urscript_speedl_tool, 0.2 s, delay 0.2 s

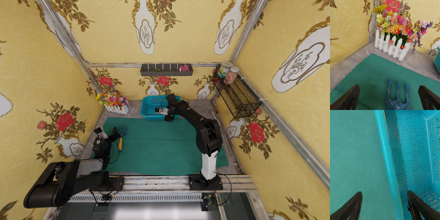R 6 664 490, -34 88 33, 16 -29 94, 67. L -417 677 370, -28 19 94, 93 -20 31, 92. Camera 805, -1 77 64, 100 1 0

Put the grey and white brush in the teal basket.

speedl(in_tool([-0.132, 0.014, -0.048, -0.31, 0.09, 0.37]), a=5) # right
rq_move(68) # right
speedl(in_tool([0.000, 0.000, 0.000, 0.00, 0.00, 0.00]), a=5) # left
rq_move(0) # left
